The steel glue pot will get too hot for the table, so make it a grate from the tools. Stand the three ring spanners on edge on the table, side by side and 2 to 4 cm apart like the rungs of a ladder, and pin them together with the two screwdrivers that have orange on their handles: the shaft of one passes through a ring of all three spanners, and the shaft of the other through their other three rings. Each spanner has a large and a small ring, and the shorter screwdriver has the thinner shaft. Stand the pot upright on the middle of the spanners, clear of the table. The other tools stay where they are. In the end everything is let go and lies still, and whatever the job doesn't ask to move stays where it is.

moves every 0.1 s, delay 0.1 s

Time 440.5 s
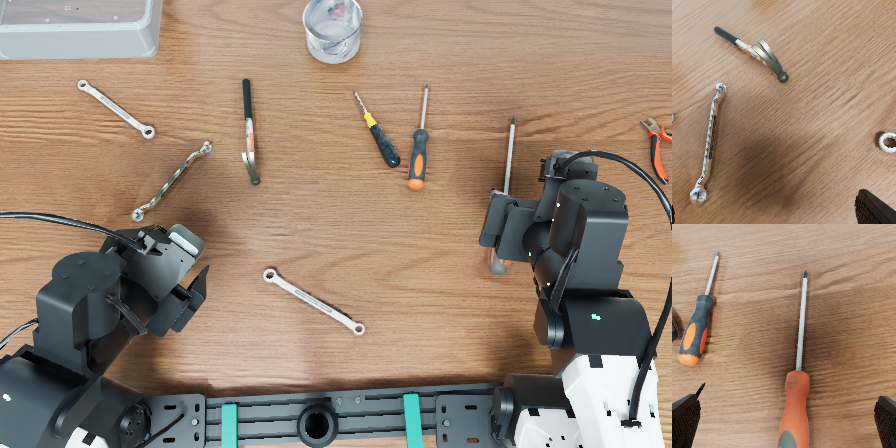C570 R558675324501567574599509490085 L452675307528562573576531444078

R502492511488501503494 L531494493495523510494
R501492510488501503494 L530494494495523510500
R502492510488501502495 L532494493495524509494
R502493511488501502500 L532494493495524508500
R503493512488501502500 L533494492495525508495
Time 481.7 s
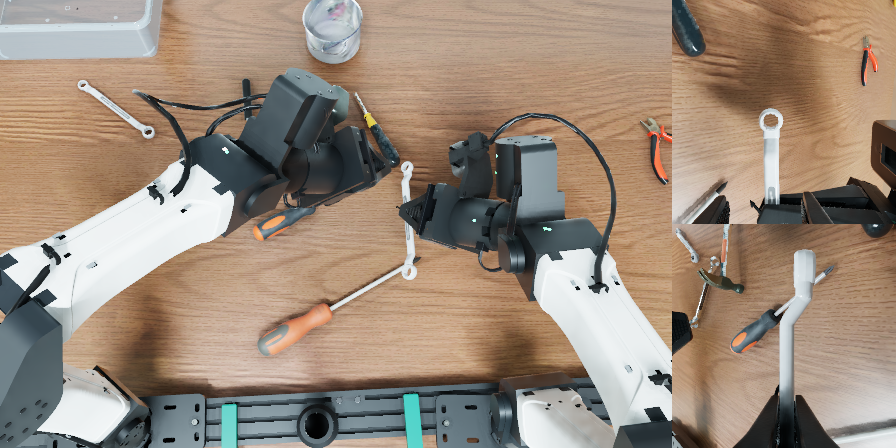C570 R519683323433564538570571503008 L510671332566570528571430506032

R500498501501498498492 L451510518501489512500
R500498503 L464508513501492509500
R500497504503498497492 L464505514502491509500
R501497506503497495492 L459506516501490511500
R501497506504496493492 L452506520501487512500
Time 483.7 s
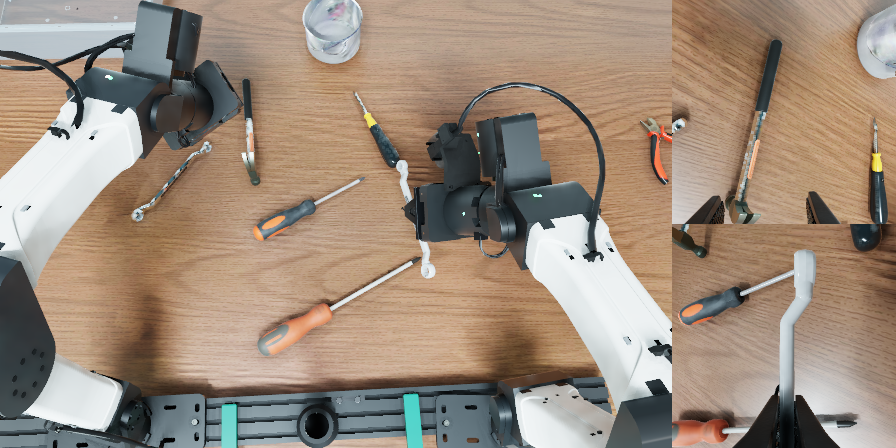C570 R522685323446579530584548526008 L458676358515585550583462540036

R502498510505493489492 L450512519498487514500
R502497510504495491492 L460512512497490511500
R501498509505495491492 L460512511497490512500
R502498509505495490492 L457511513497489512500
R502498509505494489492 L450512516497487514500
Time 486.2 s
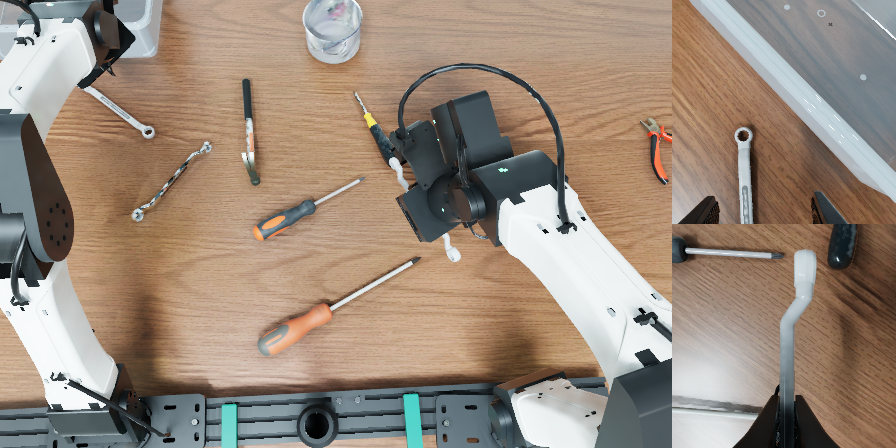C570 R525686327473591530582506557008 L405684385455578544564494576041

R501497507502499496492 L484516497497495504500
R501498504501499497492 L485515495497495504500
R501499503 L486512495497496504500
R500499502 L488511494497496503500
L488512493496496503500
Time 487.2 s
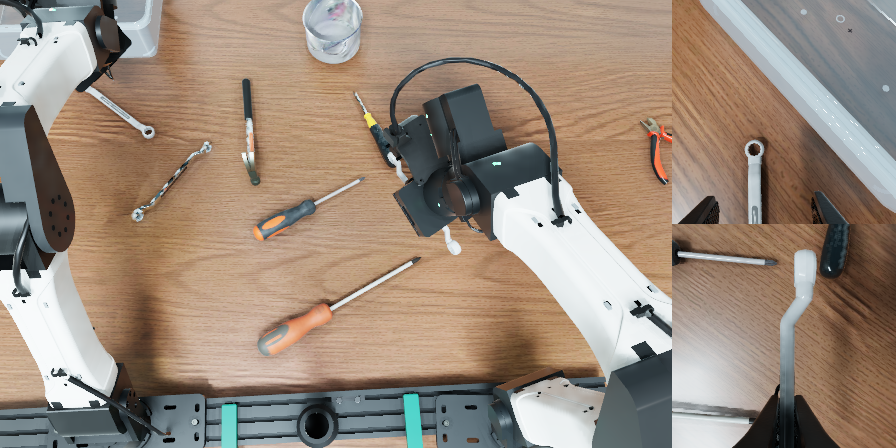C570 R525685329476592531581502558008 L402687385451577541561497579041

L500502497
L500502497
L501502498
L501502498
L501502498
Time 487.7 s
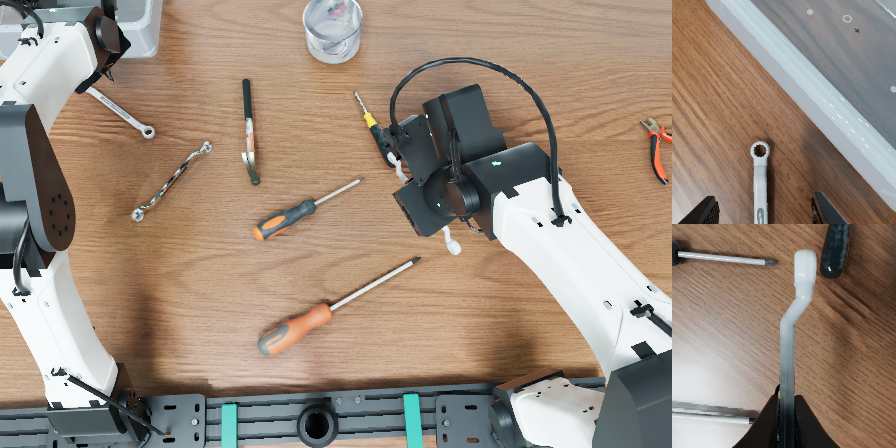C570 R525685329476592531581502558008 L401688385450576540561498579041

hold
L501502499
hold
L501502499
L501502499
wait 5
R496511504 L499509500
R492522509 L497518500
R488534512 L495526500
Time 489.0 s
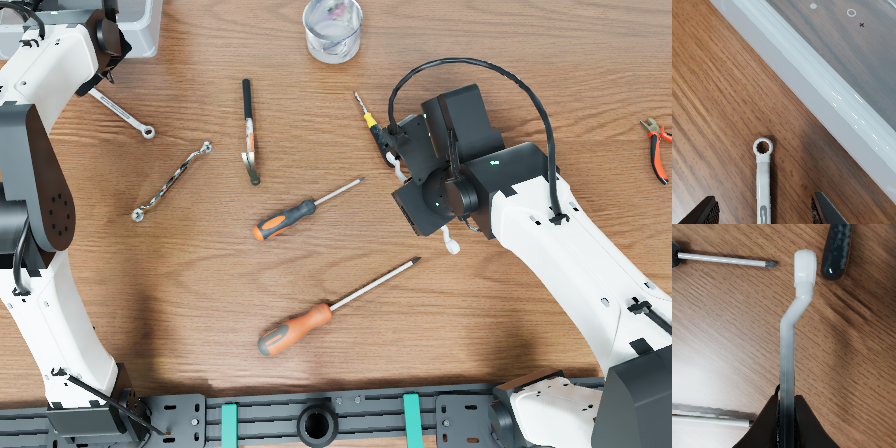C570 R524686330475591532581501559008 L401689384450577540561499579041

R490541508 L494530499
R495539500496502499492 L495525499
R501537494496503499492 L496521500
R503533493497503499492 L498516502
R503532492496503499492 L498515502
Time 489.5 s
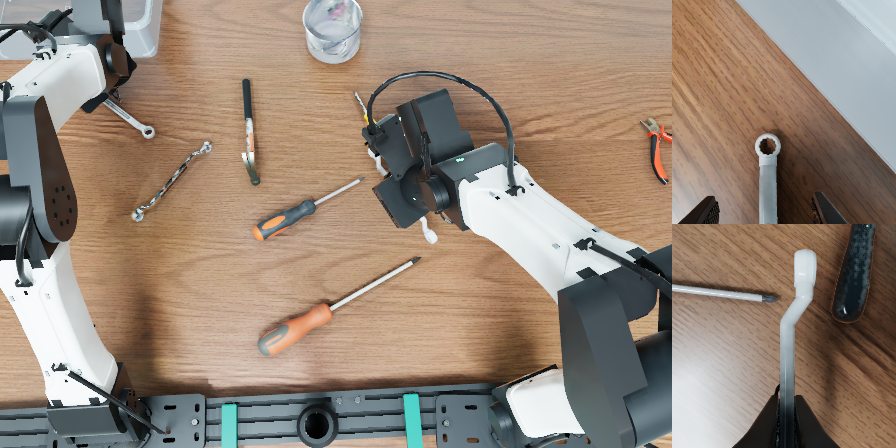C570 R519697336474591534580500560008 L400699383449577539560499580041

R504528490496503499492 L498514501
R504523490497503500492 L498513501
R505519490497502500492 L499512502
R505518490497502499492 L499512502
R505517490496502499492 L500510502
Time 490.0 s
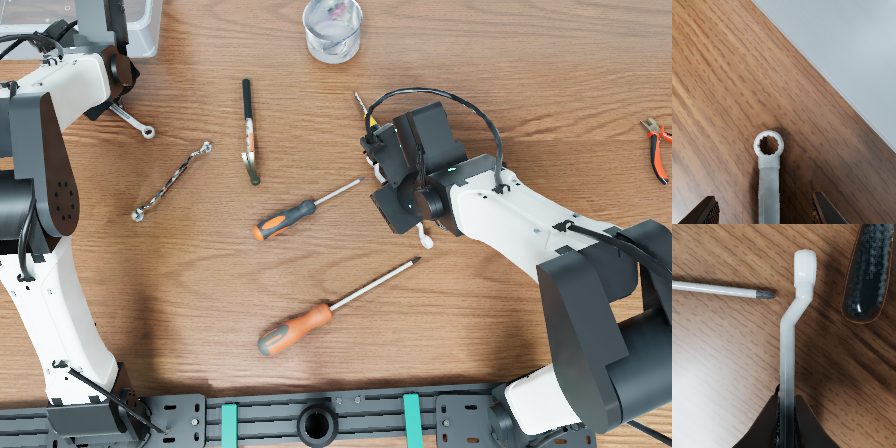C570 R519703336475591534580500560008 L399704383449577539560499580041

R505518490497502499492 L500510502
R504518491497502500492 L500509502
R505519490497502500492 L500510502
R505516489497502500492 L499508502
R505513489497502499492 L500505502
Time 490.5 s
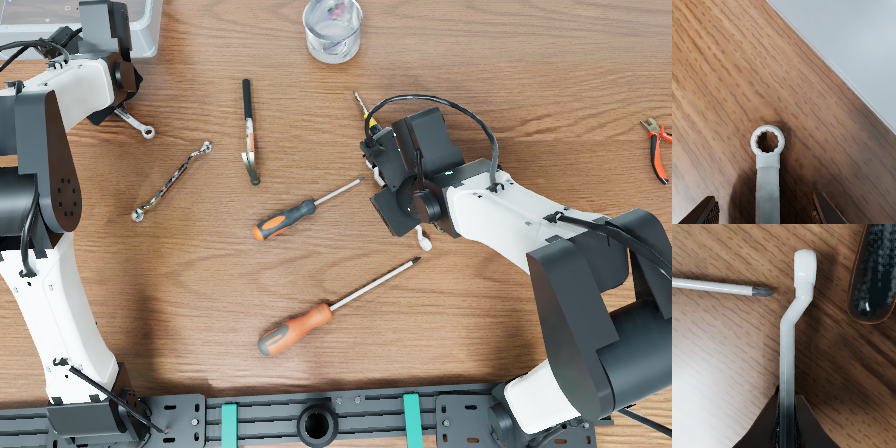C570 R519706337475591533580500560008 L399707383449577539560499580041

R505511490497502499492 L500502502
R504510491497502500492 L499502502
R504510491497502500492 L499502503
R504510491497502500492 L499501503
R504508492497502500492 L500501502
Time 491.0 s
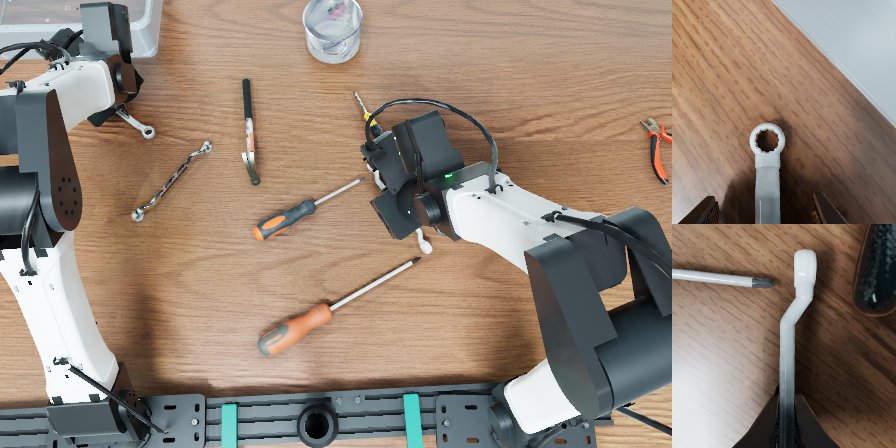C570 R519707336475591533581501559008 L399708383449577539560499580041

R503505495
R501502498
hold
hold
hold
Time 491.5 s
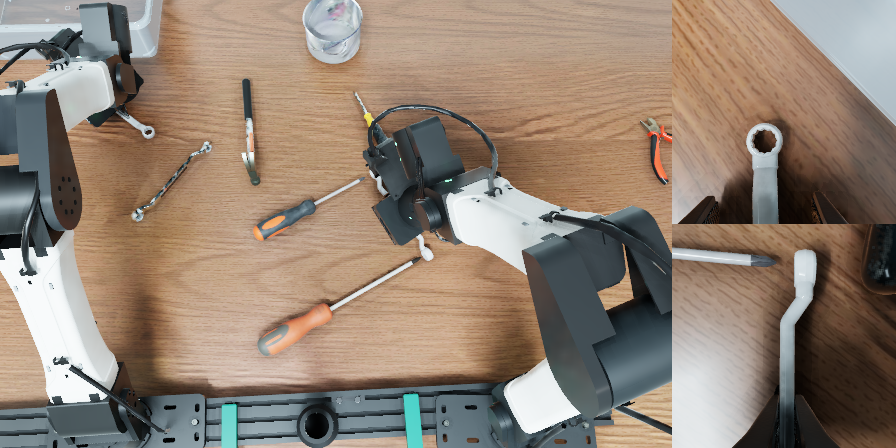C570 R520709334476592531581502558008 L399708383450577539561499579041

hold
R501500501500500500514 L500499501501499500460
R501500501500500500505 L499499501501499500460
L499499501501499500485
R500500500500500499495 L500499501500499500491
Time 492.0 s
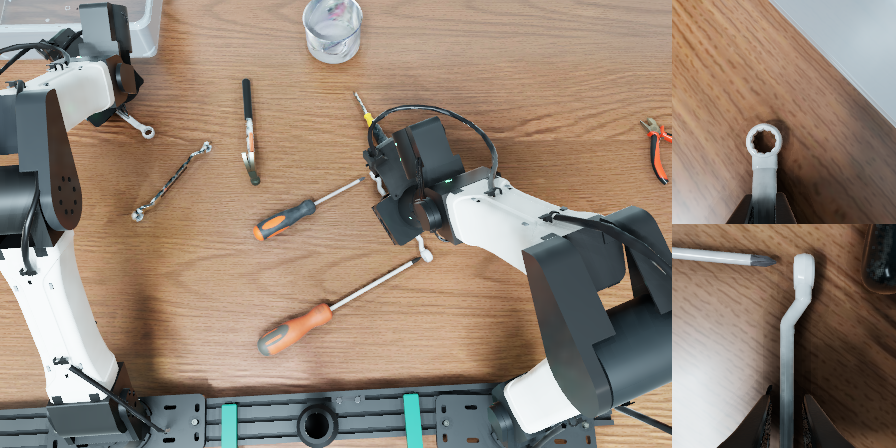C570 R520709334476592531581502558015 L399708384450577540561499579010

L500499500500499500491
L500499501500499500491
hold
R500500500500500500487
R500500500500500500488
R500500500500500500492
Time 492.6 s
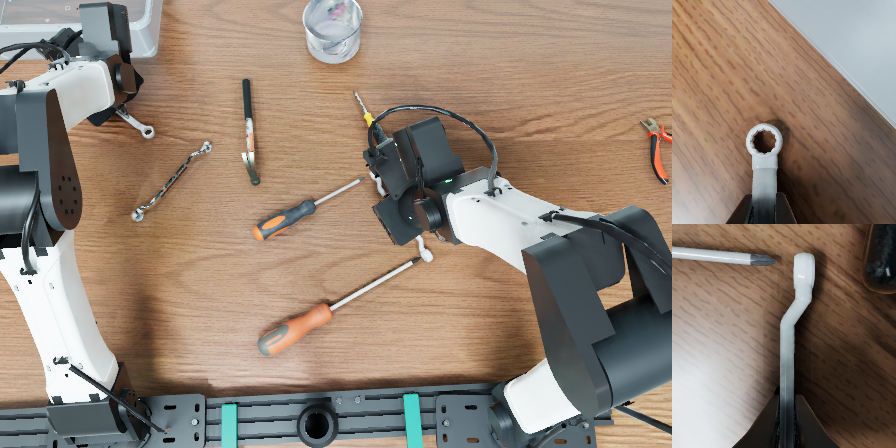C570 R520709334476592531581502558008 L399708384450577540561499579010

R500500500500500500492
R500500500500500500492
R496500499 L499487503
R493500497 L498475505
R491501496 L499464505
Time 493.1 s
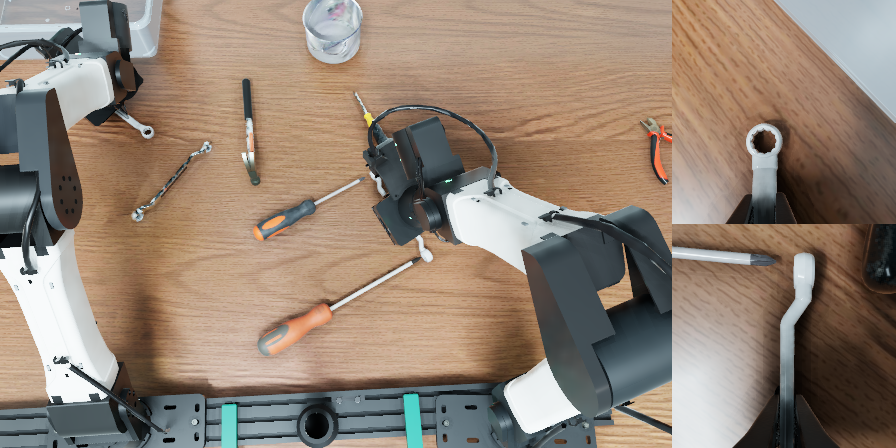C570 R520709334476592531582502558008 L399708383450578537561501580010

R490501496 L499458506505500501491
R491501496 L499455504506500501491
R492500496 L499450505508500501491
R493500496 L499447508510500501491
R493500496 L499449509510500501491
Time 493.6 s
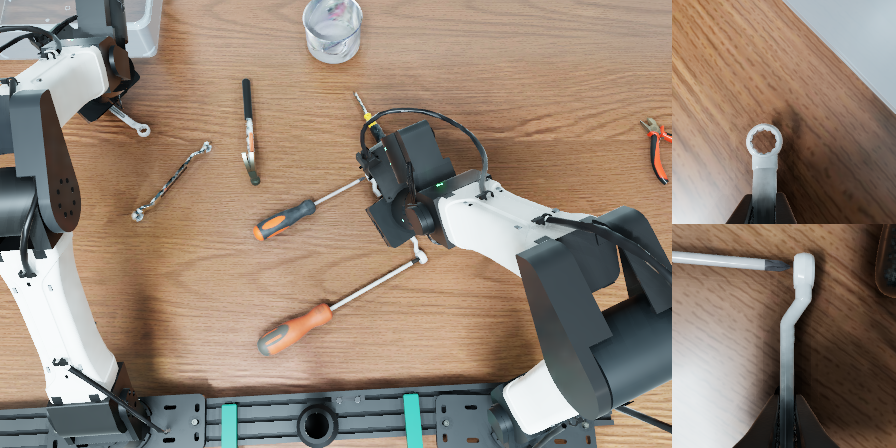C570 R518709333477592532582500557008 L399704381450580533561504579010

R493500496 L499455508508500501491
R492500496 L499459507508500501491
R491500495 L500460507508500501491
R491500495 L500459506508500501491
R491500495 L500457507508500501491
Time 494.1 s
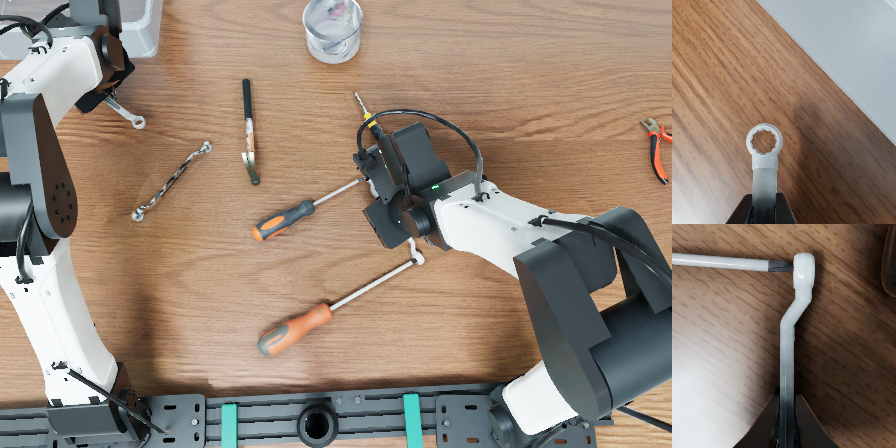C570 R517709333478592533583500556008 L399699382450580534561504579010

R492500496 L500459507509500501491
R492500496 L499462508509500501491
R493500496499497502492 L500465507508500501491
R493500496499497502492 L500467506508500501491
R493500496499497502492 L500468506508500501491
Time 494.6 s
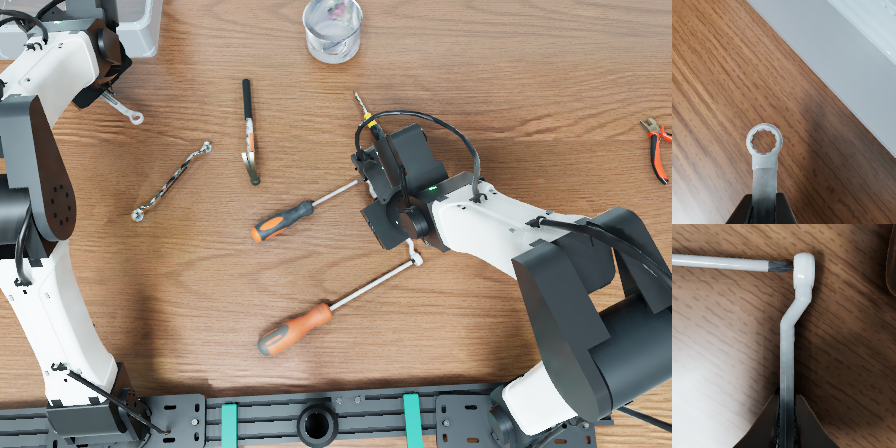C570 R516709333479592533583499556008 L399696382450580534561504580010

R493500496499497502492 L500468506508500501491
R493500496499497502492 L500472505507500501491
R494500496 L500481504505500501491
R496500498 L500492502
R498500498 L500499501
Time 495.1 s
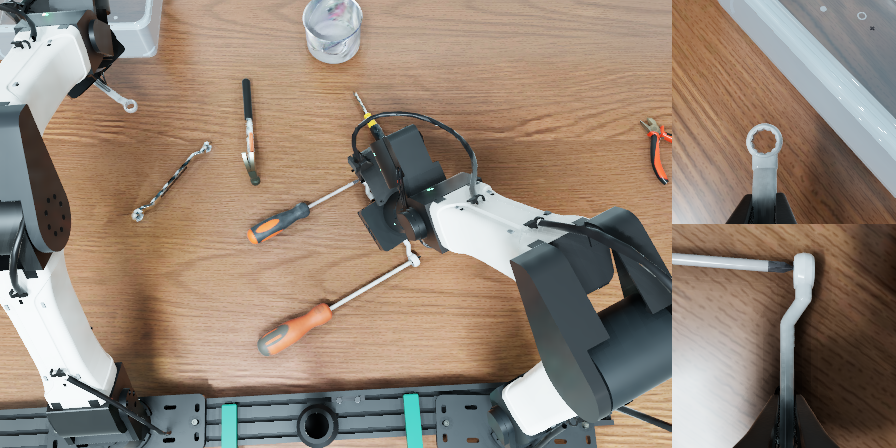C570 R515709332477592532582501557008 L399688383450577539560499580010

hold
hold
hold
hold
hold
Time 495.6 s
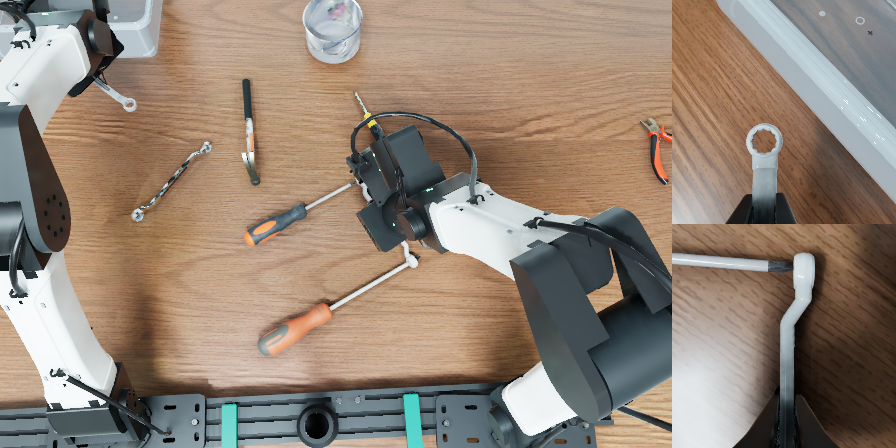C570 R514709332475592531581502558008 L399688384449577539560499580010

R510501504
R517501508
R520493507
R522485505
R518464499
R515445499503501500492
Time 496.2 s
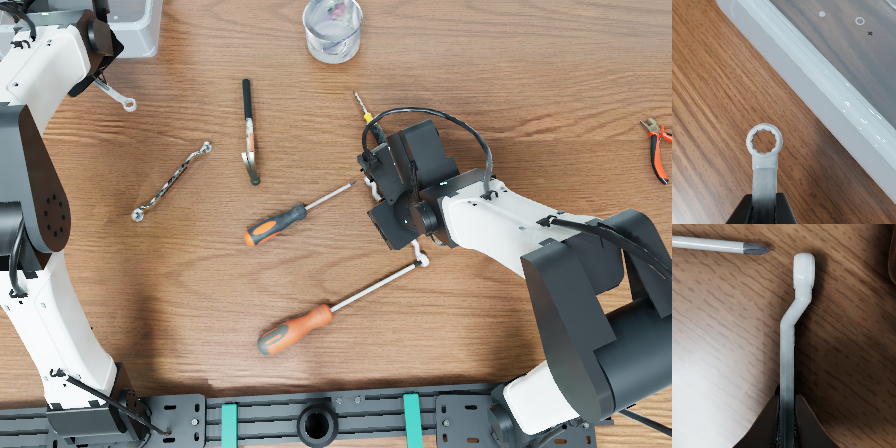C570 R519709330476593527581504559008 L399688384449577539560499580010

R508429504507501502492
R505421511511501503492
R504442510510501503492
R505464510508502502492
R505482509505502501492
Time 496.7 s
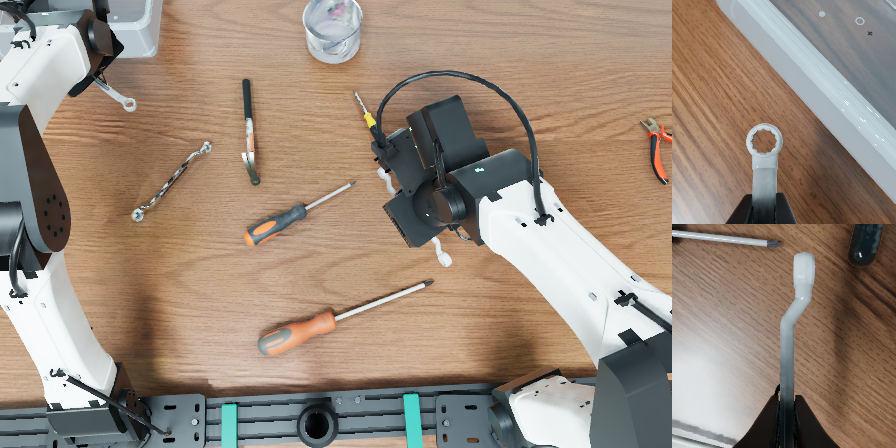C570 R522689326476593527580503560008 L399688384449577539560499580010

R505486509504502501492
R504485510505502501492
R504485510505502501492
R504485510505503501492
R504485510505503501492
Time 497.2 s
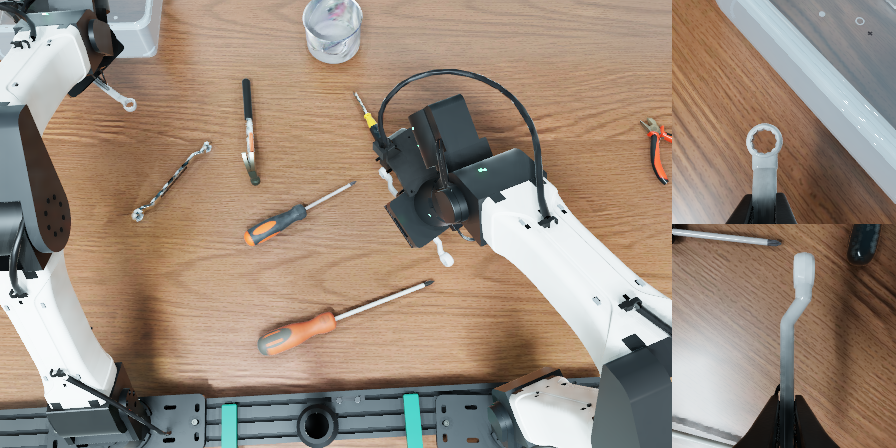C570 R523688326476593527580503560008 L399688384449577539560499580010

R503486509504502501492
R502491506503502501492
R501496503
hold
hold
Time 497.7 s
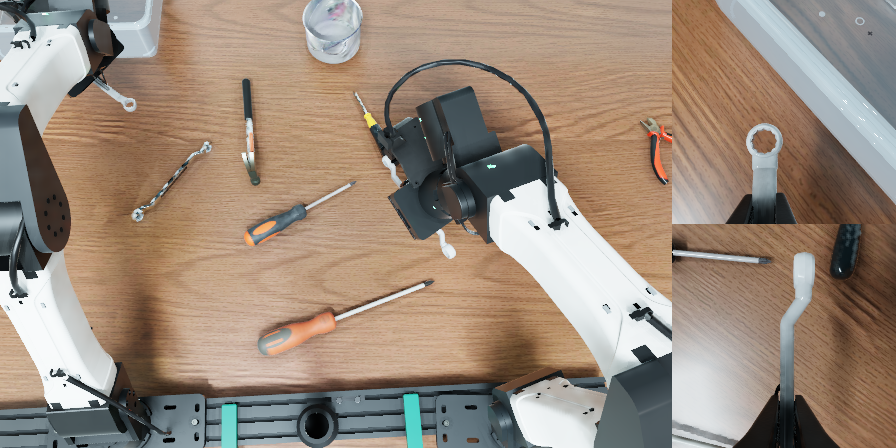C570 R523685328475592530581502559008 L399688384449577539560499580010

hold
R503512499500502499492
R504524497500504500492
R507539493499505499492
R510549485495506498492
R510543486495505498492
R508540487494504497492
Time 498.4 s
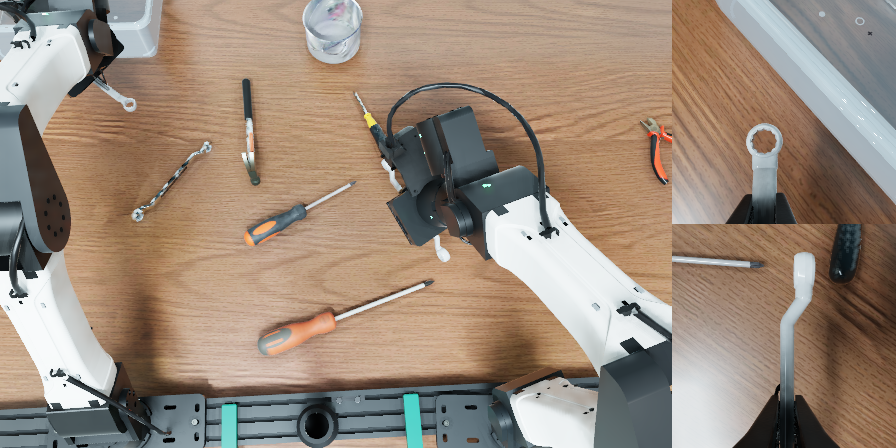C570 R523692329473590536582502557008 L399688384449577539560499580010

R507538489494503497492
R507536489494503497492
R506533488494502497492
R506529488495502498492
R506527488495502498492
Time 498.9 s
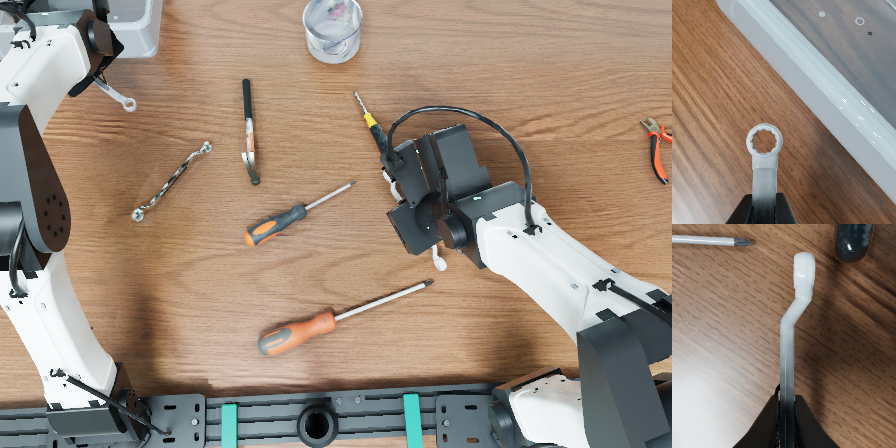C570 R523700329474590536583502555008 L399688384449577539560499580010

R506526488495502497492
R506525488495501497492
R506525488495501497492
R506525488495501498492
R506522488495501498492
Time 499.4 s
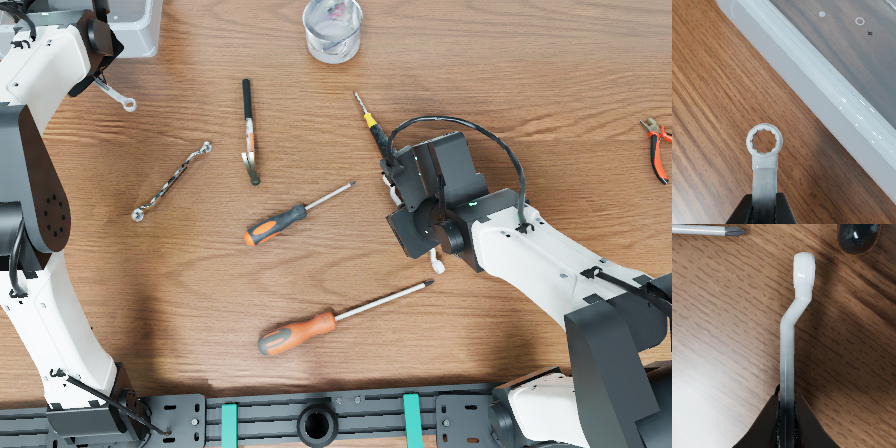C570 R524704329475590536584502555008 L399688384449577539560499580010

R506519487495501498492
R505517488495501498492
R505516488495501497492
R505516488495501497492
R505515489495501498492
R504513490496501498492
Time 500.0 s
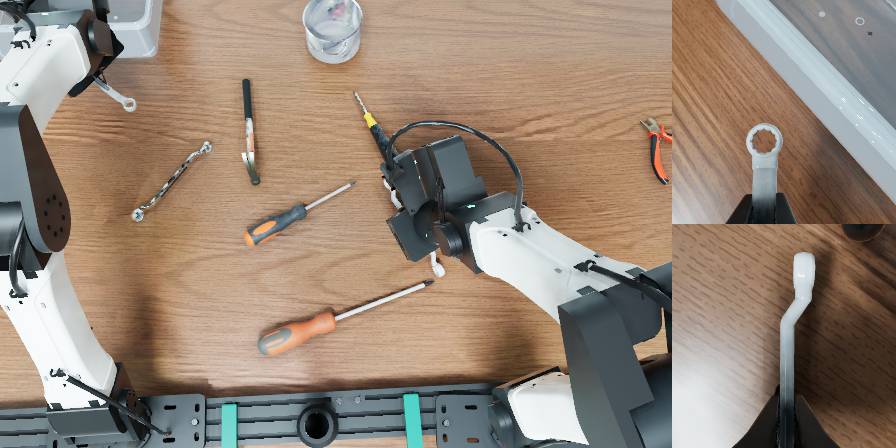C570 R524706328476591534584502554008 L399688384449577539560499580010

R502508494
R501503497
hold
hold
hold
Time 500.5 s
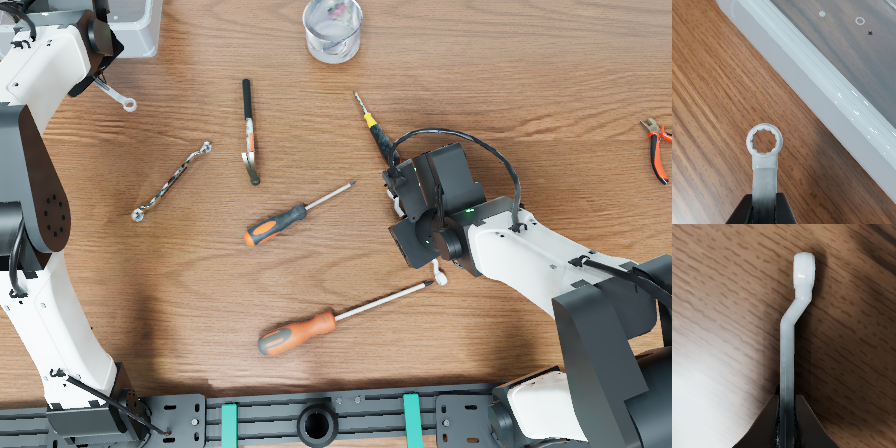C570 R525709326477592532585502553008 L399688384449577539560499580010

hold
R500500500500499500514
R500500500500499500505
hold
hold
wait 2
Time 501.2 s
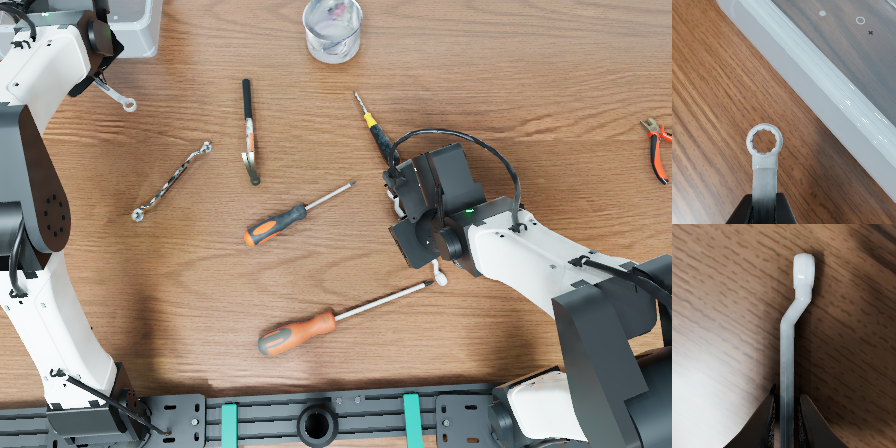C570 R525709326477592532585502553013 L399688383449577539560499580010

hold
R500500500500500500487
R500500500500500500487
R500500500500500500492
R500500500500500500492
R500500500500500500492
R495500499
R491501497
R492501497
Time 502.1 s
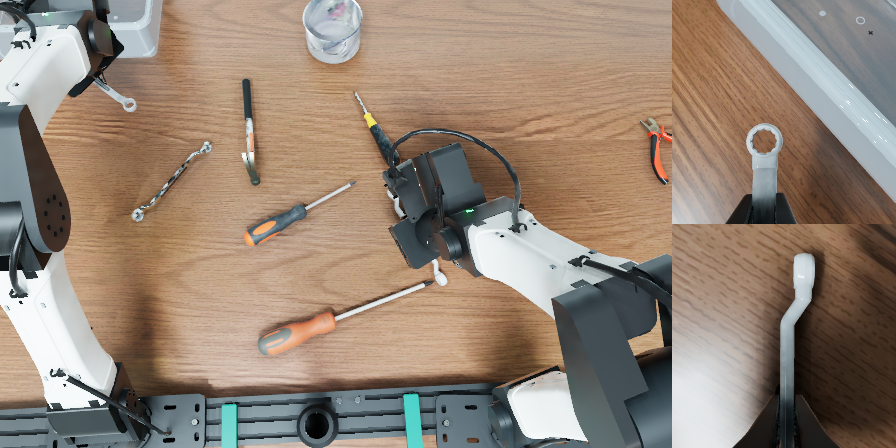C570 R525709326478592532585502553008 L399688383449577539560499580010

R490501496
R491501496
R490501495
R491501496
R491501496
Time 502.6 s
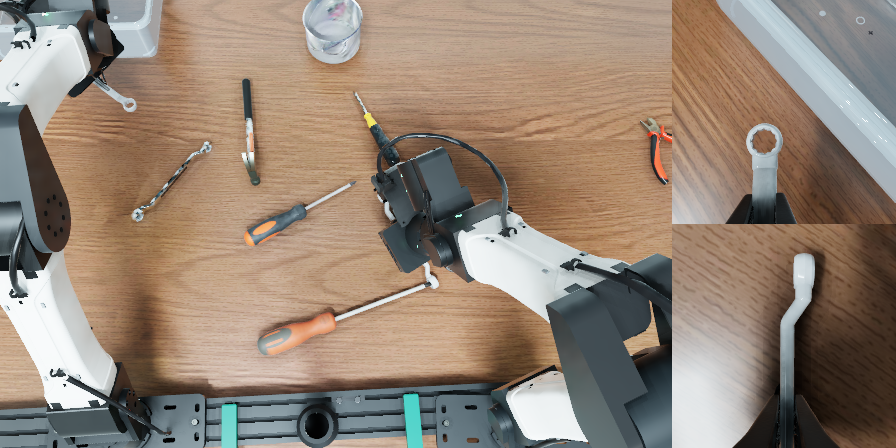C570 R522709324477592532583502555008 L399688383449577539560499580010

R491501496
R493501497
R496501498
R498501499
R498501499
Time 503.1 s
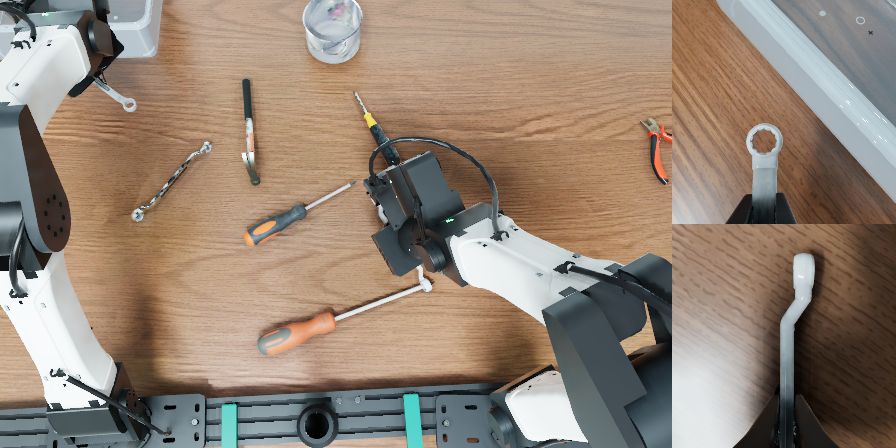C570 R520709323477592532584502555008 L399688383449577539560499580010

R498501499
R498501499
R498501499
R498501499
R498501499
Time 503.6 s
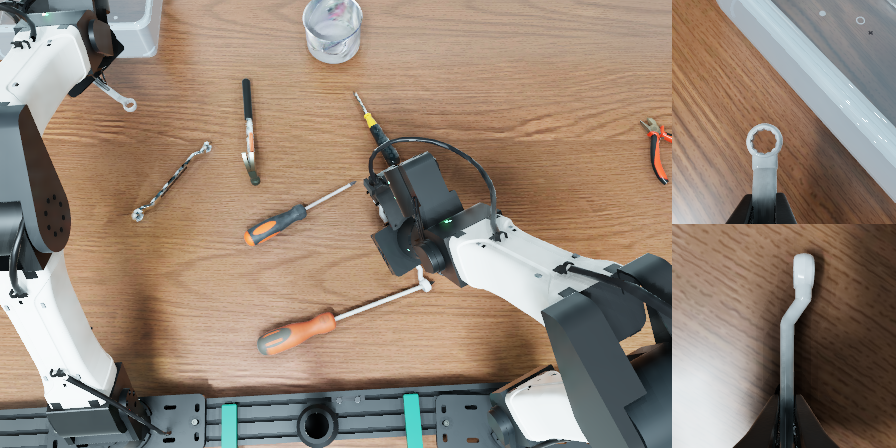C570 R520709323478592533585501553008 L399688383449577539560499580010

R499501499
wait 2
R496500505
R494499511
R494499511
R493498512
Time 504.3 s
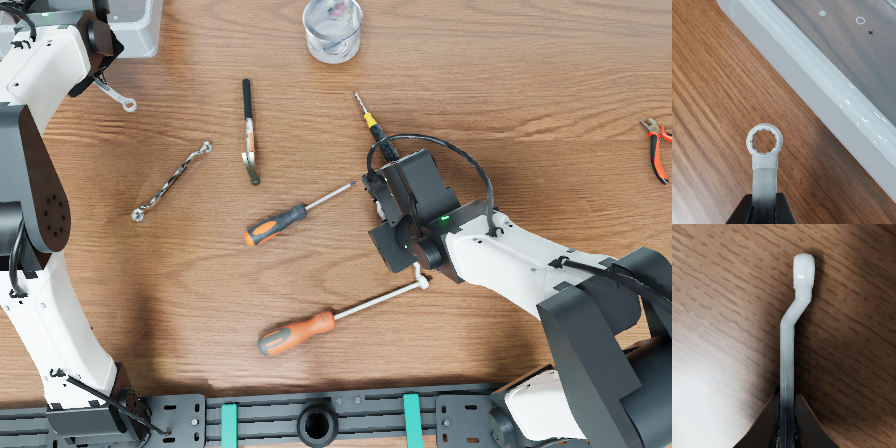C570 R519709325478592533585501553008 L399688383449577539560499580010

R493498512
R493498513
R495498509
R496498509
R495498509
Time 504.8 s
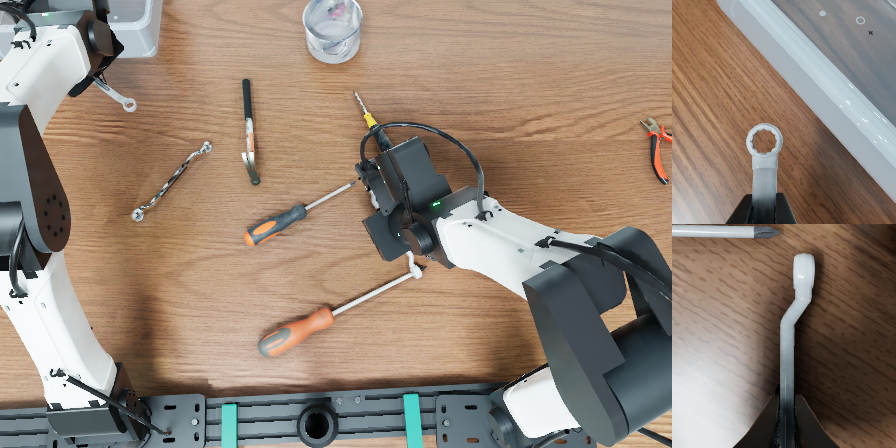C570 R517709329478592533585502553008 L399688383449577539560499580010

R494498511
R494498511
R495498510
R497498507
R498498504
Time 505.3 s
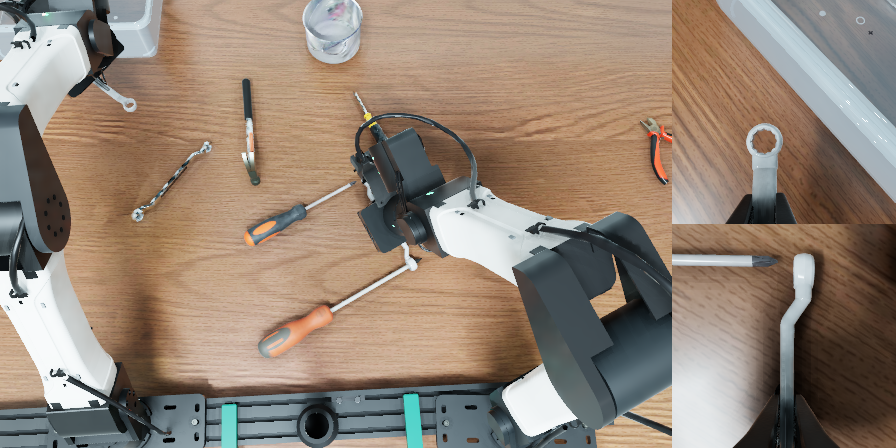C570 R515709331478592533585502553008 L399688383449577539560499580010

R498498504
R498498504
R498498504
R499498502
R500498501
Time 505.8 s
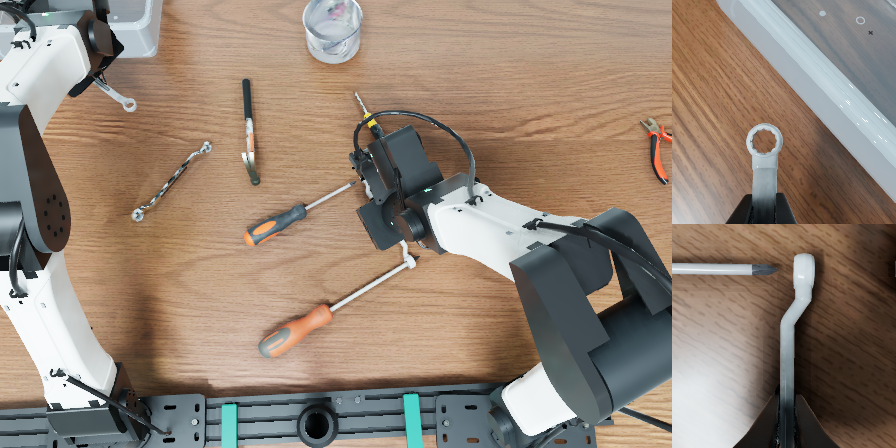C570 R515709332478592533585502553008 L399688383449577539560499580010

hold
R500498501
hold
hold
hold
